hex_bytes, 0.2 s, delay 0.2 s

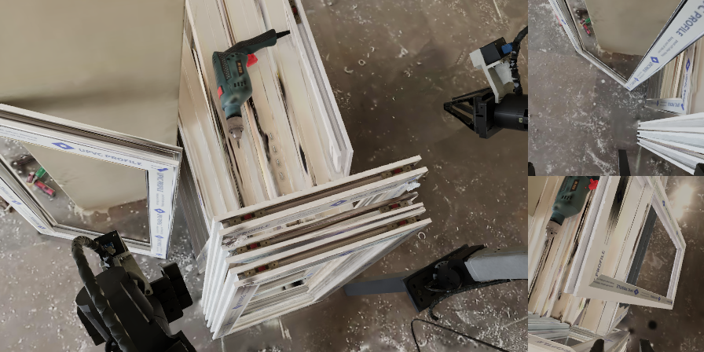R 481 636 346, -42 79 45, 84 15 53, 22. L -52 691 31, -22 86 45, 90 -1 44, 93. Camera 1612, 20 94 28, 98 -21 0

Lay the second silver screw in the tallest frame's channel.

8586BB8BD8887C285BC3F800800800800800800000
